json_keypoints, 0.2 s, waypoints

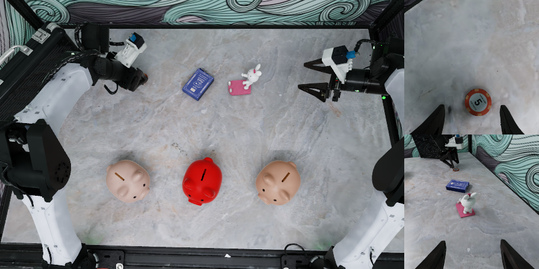R 497 -273 125, 29 89 -34, 95 -31 0, 63. L 551 218 36, 42 -28 -87, -58 -82 -1, 65. Camera 137 -17 758, 29 3 -96, 2 -100 -2
{"right": {"points": [462.4, -380.5, 165.7, 457.7, -260.4, 124.8, 536.7, -286.1, 124.7]}, "left": {"points": [501.4, 251.9, 139.6, 526.7, 183.7, 35.1, 575.8, 253.2, 36.2]}}

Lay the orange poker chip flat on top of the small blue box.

{"right": {"points": [462.4, -380.5, 165.7, 457.3, -260.2, 124.8, 537.3, -286.2, 124.7]}, "left": {"points": [500.2, 249.5, 110.1, 522.4, 181.7, 4.7, 570.6, 251.1, 4.1]}}
